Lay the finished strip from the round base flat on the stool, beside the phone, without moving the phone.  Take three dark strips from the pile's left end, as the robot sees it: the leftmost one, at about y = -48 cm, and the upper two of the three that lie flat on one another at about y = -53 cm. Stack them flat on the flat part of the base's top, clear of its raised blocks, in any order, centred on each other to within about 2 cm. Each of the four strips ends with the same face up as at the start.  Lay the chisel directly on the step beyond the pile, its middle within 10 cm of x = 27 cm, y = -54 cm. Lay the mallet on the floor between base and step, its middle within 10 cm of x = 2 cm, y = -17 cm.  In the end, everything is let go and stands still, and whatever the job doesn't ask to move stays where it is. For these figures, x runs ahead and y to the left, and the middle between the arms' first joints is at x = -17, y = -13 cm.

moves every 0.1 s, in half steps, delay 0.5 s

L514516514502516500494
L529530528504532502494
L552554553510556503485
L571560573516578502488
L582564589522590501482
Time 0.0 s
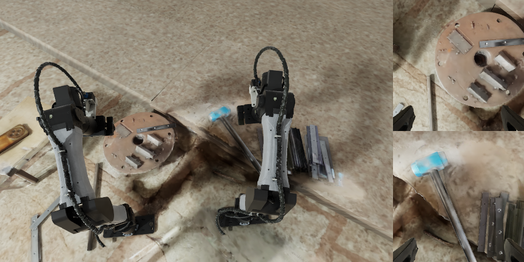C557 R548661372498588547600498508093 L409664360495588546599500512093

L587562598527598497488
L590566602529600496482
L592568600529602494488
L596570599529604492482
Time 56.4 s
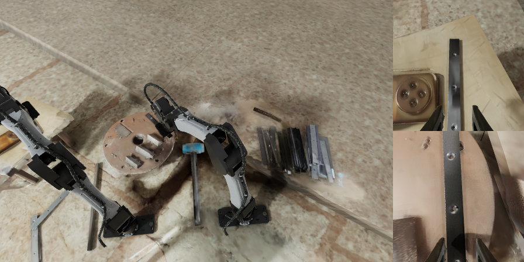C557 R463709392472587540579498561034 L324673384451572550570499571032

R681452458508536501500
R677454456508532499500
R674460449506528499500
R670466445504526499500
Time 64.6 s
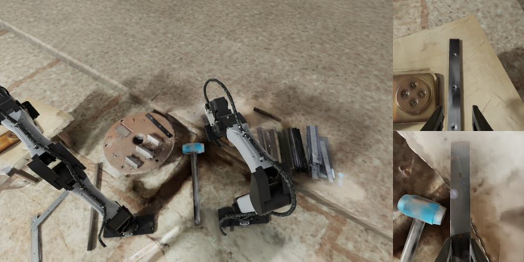C557 R506698382482589542591500541021 L324673384451572550570499571032

R354520540502472498490
R367536534500472496490
R407562521497480496490
R436580514497488494490
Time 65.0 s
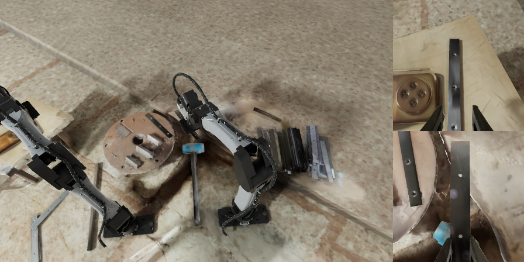C557 R479697391474588540583499556021 L324673384451572550570499571032

R463574505497492496490
R473560507500494498490
R483552506
R488556500
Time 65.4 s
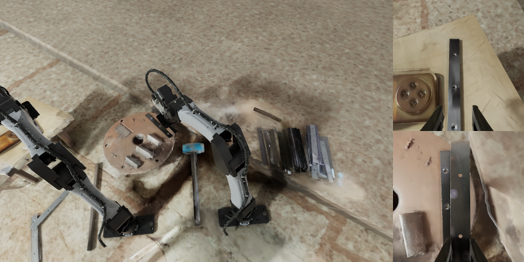C557 R456700397468587538575499566021 L324673384451572550570499571032

R490550499
R492540499499496496490
R492532499
R492530497499496496490
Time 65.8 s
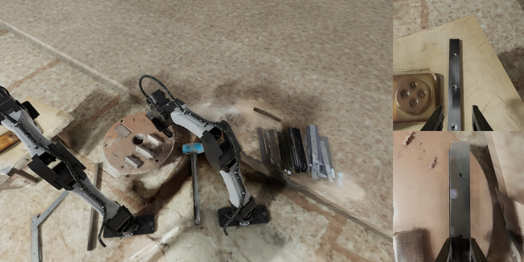C557 R453708398468587537574499567021 L324673384451572550570499571032

R493530495499496496490
R495530495499496496490
R497528496497496496490
R500522496499496496490
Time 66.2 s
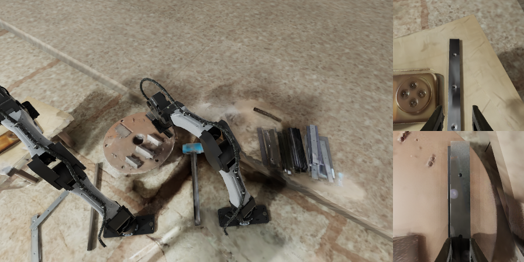C557 R453710399468587537574499567021 L324673384451572550570499571032

R500512498
R500512498
R502512500
R502512500
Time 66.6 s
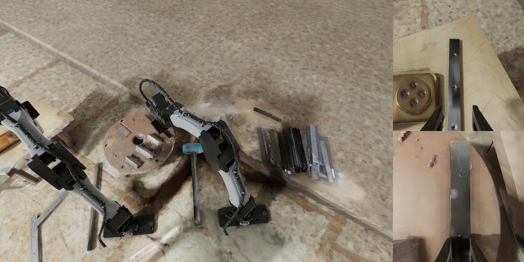C557 R452712398468587537574499568021 L324673384451572550570499571032

R502512500
R502512500
R502510500
R502510498
